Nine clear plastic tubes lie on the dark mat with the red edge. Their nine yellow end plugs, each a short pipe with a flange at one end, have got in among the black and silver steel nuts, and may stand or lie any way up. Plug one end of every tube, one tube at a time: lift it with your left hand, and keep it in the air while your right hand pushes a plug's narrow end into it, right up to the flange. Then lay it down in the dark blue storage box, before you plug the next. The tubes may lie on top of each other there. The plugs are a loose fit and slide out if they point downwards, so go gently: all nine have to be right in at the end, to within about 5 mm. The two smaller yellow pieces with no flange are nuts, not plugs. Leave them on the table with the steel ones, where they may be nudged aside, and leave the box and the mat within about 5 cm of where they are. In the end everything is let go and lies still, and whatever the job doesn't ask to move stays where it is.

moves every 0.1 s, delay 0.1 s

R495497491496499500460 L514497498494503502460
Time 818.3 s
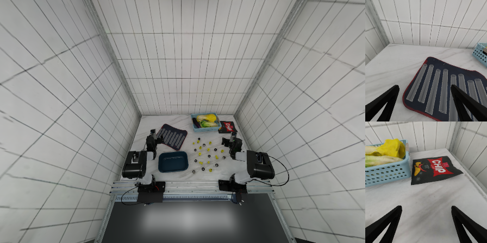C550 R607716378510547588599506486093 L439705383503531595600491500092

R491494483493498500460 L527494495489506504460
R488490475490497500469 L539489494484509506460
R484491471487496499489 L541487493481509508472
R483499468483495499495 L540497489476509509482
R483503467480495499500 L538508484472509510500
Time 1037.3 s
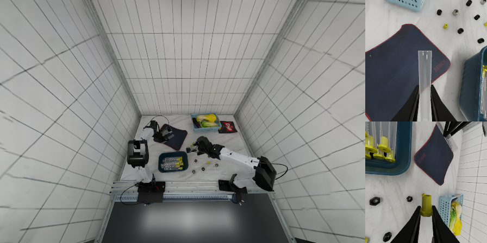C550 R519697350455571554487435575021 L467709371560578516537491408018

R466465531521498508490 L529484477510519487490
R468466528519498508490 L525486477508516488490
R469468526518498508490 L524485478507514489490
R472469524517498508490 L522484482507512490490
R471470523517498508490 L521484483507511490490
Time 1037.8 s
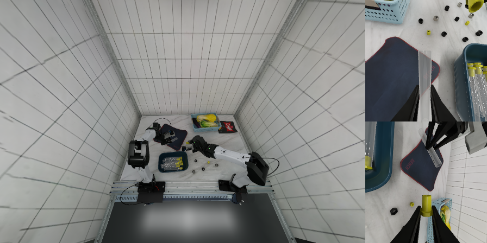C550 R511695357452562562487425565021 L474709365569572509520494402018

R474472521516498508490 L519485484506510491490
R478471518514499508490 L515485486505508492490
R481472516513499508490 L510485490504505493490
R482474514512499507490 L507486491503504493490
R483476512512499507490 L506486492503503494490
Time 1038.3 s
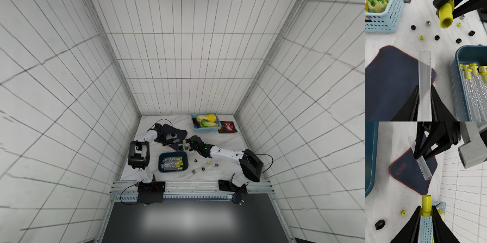C550 R505695361449555566487419557021 L479708362572569506511497401018

R483479511512499506490 L506487492502502494490
R484480511511499507490 L505487492502502494490
R486482510510500506490 L505488494502502495490
R489483509509500505490 L503493497501501497490
R492483507508500505490 L501498497
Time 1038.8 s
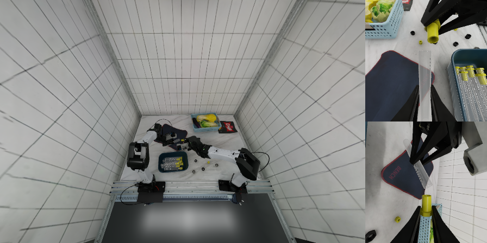C550 R501695363447549569488415552021 L480705361575566507510500400018

R493483507507500505490 L500501498
R495484506506500504490 L500501498
R495486505505500504490
R496487505505500503490
R496488504504500503490
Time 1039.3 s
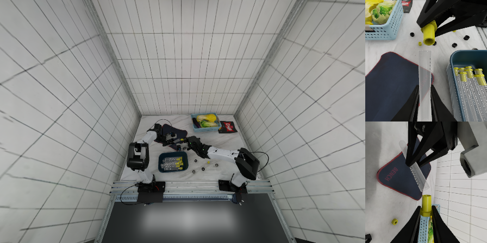C550 R500693363446546571490413549021 L480704360576565507509499400018

R497491503503500502490
R498494502
R498495502
R499497501
R499498501
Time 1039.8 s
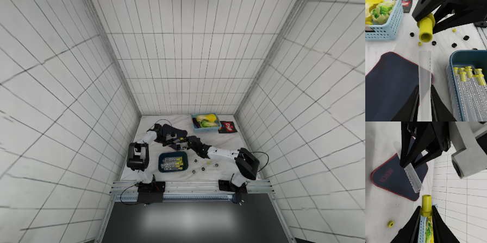C550 R499691364445543572492412546021 L480704360576565506509499400018

R499497501
R499497501
R499498501
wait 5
R498503499
R496505499
R494506499
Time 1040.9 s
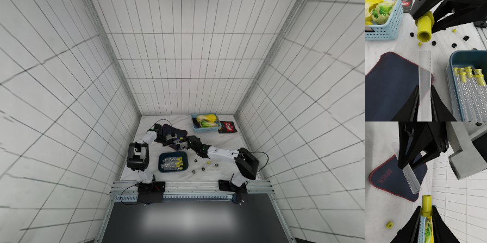C550 R499691364445543572492412546021 L480704360576565506509499400018

R495503499
R497498500
R499496500
R499495501
R499496500
R499495500
R499496500
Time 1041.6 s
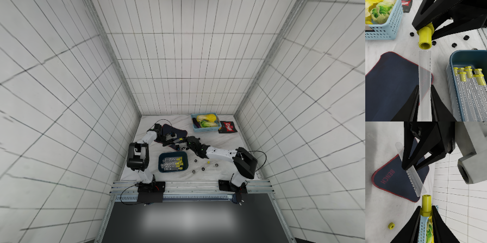C550 R498693364446544572490412547021 L480704360575565506509499400018

R499496500
R499497500
R500498500
hold
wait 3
R500502500
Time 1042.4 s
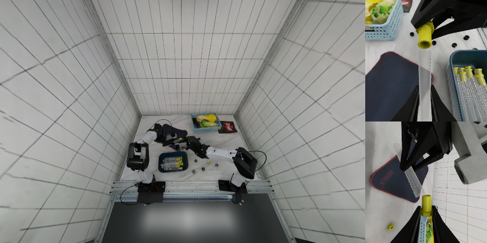C550 R497692364445543572492412546021 L480704360575565506509499400018

R500505500499500499490
R500509500
R500513500498500497490
R499516500498500497490
R499519500497500496490
R500521498499499494490
R501521496501499492490
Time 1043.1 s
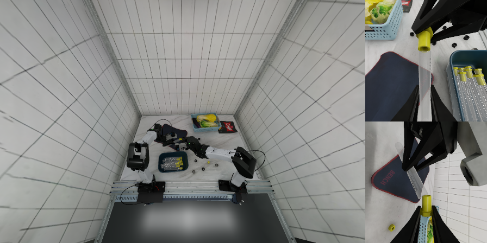C550 R497694364446544572491412547021 L480705360575566507509499400018

R498513497505498489490
R496508499509498487490
R496507500510497484490
R496505500511497483490
R496505500512496482490
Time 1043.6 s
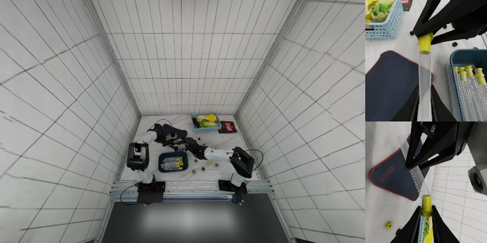C550 R496695364451543575482410540021 L480705360575566507510499400018

R495505499513495481490
R493505499513494480490 L501498499
R492505499513493480490 L501498500
R491505499513493480490 L502498499
R490505499513492480490 L502498499
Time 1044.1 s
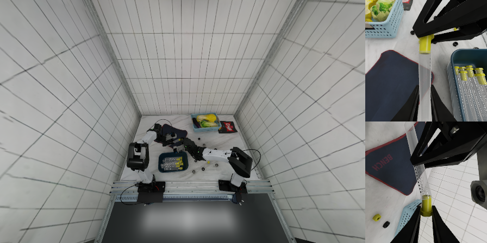C550 R496694365457540580463410525021 L480705360574567507510499401018

R489505499512492481490 L502498499
R488505499511492482490 L502498499
R489506499509493484490 L502499499
R491506500507494487490
R494506500505496490490
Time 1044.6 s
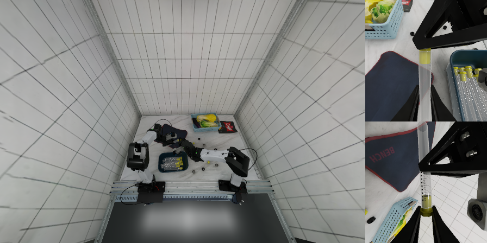C550 R492694364458538582446417511021 L480704360575565507510499400018

R497505501503498493490
R498505501502498495490 L499501501
R498505501501499496490 L499501501
R498505501501499497490 L499501501
R498505501 L499501501
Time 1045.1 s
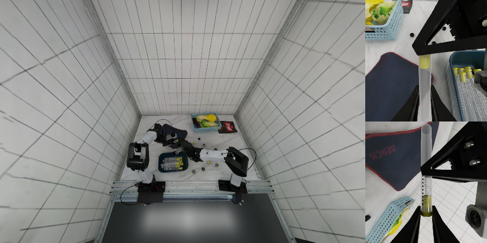C550 R492694364458538583441419507021 L480704360576565507509499400018

R499505500
R499505499
R499504499
R500504499
R500503499
